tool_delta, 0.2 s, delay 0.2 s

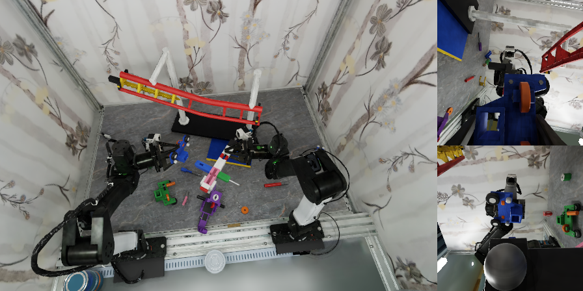R 20 753 411, -100 -6 -3, -6 100 -8, 19. L -170 739 404, 94 10 33, 5 -99 15, 60. Camera 961, -2 86 51, 100 2 0

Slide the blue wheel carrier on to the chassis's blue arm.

R500506501499499503485 L479505513497493505487
